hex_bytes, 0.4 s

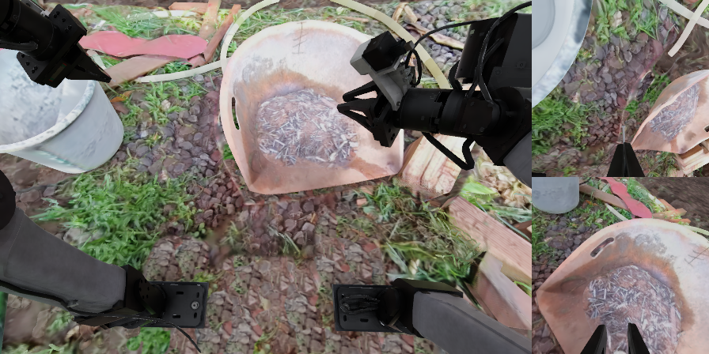R 132 346 272, -69 51 52, 53 -13 84, 19. L -290 332 326, 25 94 23, 71 -34 61, 1. Camera 590, -1 93 37, 100 2 0

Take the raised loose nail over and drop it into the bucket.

7598E162F6976D79D3C92AC63A6735A6E938A14FFF
